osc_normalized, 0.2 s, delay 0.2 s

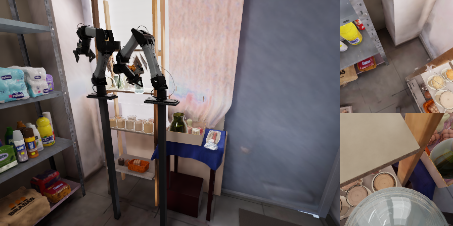R 190 36 68, 56 -31 -77, -43 -90 4, 75. L 95 448 248, 25 55 -80, 91 -41 0, 92. Camera -947 -620 260, 90 32 -31, 33 -94 0

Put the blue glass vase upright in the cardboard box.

[0.014, -0.304, -0.094, 0.004, 0.048, 0.032, -0.48, 0.000, 0.000, 0.000, 0.000, 0.000, 0.000, -1.00]
